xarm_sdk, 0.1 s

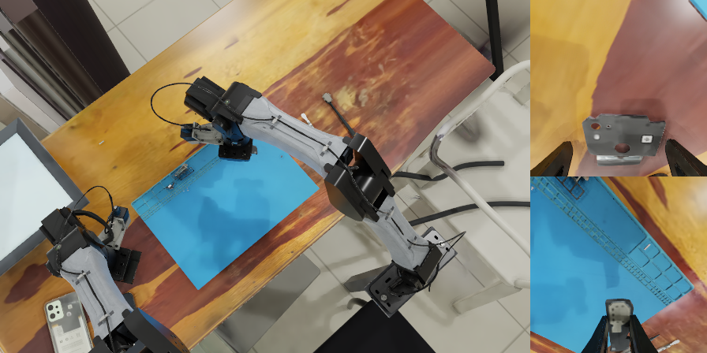R 449 -111 80, 5 0 -100, 71 -71 4, 20. L 433 254 18, 0 1 -100, -80 -60 -1, 83. Camera 152 61 1090, 20 -17 -97, -65 -76 0
right.set_servo_cartesian([449.3, -110.6, 80.1, 178.0, -2.4, 45.1])
right.set_gripper_position(188)
left.set_servo_cartesian([432.5, 254.4, 17.6, -179.6, 0.2, -53.1])
left.set_gripper_position(766)

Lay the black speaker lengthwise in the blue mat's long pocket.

right.set_servo_cartesian([488.8, -59.1, 77.2, 174.8, -2.9, 73.6])
right.set_gripper_position(57)
left.set_servo_cartesian([428.5, 252.9, 11.7, -180.3, 0.2, -53.1])
left.set_gripper_position(762)
